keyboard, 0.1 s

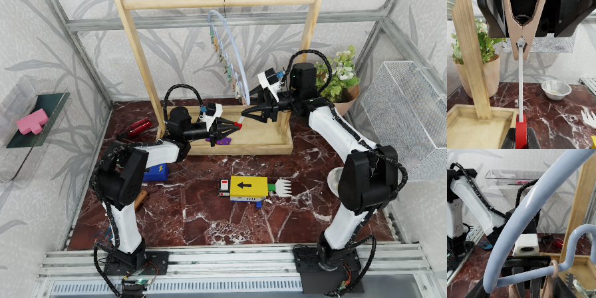R 47 532 515, -99 6 -10, -10 1 100, 52. L 20 635 522, 99 -2 11, 11 0 -99, 7. Camera 867, -2 83 56, 100 3 0

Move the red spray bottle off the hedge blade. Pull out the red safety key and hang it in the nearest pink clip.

R> d9 f1 w1 e1 L> a1 w1 x7
